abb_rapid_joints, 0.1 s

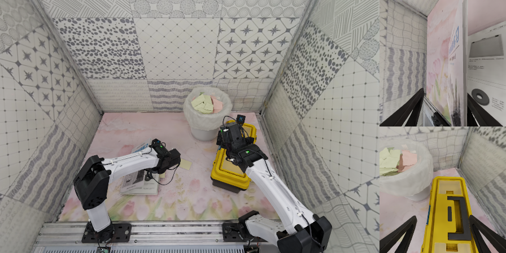R joints 25 66 66 -43 34 26, 327 -263 273, 77 -27 -58, -32 -95 2, 93. L joints -48 105 78 -82 -53 -47, 280 180 149, 46 66 -59, 0 -67 -74, 66. Camera -113 -58 887, 63 0 -77, -1 -100 0
T_ROB_R: MoveAbsJ [24.5,66.4,65.9,-42.7,33.8,26.0], vmax, fine, tool0;
T_ROB_R: g_MoveTo 93.2;
T_ROB_L: MoveAbsJ [-47.7,105.3,78.3,-82.3,-53.3,-46.7], vmax, fine, tool0;
T_ROB_L: g_MoveTo 66.0;

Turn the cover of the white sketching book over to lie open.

T_ROB_R: g_MoveTo 94.4;
T_ROB_L: MoveAbsJ [-40.4,93.5,72.6,-78.8,-56.4,-33.9], vmax, fine, tool0;
T_ROB_L: g_MoveTo 65.2;
